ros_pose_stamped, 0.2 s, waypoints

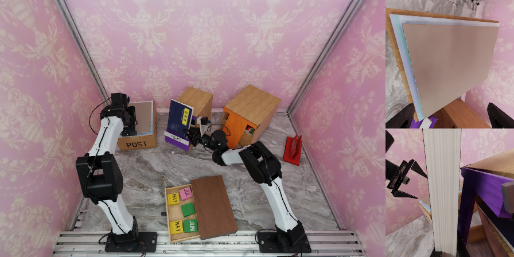R 473 97 149, 49 87 10, 83 -43 -35, 10. L 484 362 193, 59 6 -81, 80 10 59, 90. Camera -122 61 885, 63 0 -77, 0 -100 0
right_pose: {position: {x: 0.4726, y: 0.0972, z: 0.1494}, orientation: {x: -0.629, y: -0.229, z: -0.564, w: 0.482}}
right_gripper: {position: 0.0105}
left_pose: {position: {x: 0.4837, y: 0.3621, z: 0.1931}, orientation: {x: 0.632, y: 0.710, z: 0.230, w: 0.210}}
left_gripper: {position: 0.0904}

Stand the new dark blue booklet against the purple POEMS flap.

right_pose: {position: {x: 0.4725, y: 0.0982, z: 0.1194}, orientation: {x: -0.649, y: -0.212, z: -0.541, w: 0.490}}
right_gripper: {position: 0.0005}
left_pose: {position: {x: 0.4766, y: 0.3628, z: 0.1839}, orientation: {x: 0.634, y: 0.715, z: 0.220, w: 0.197}}
left_gripper: {position: 0.0910}
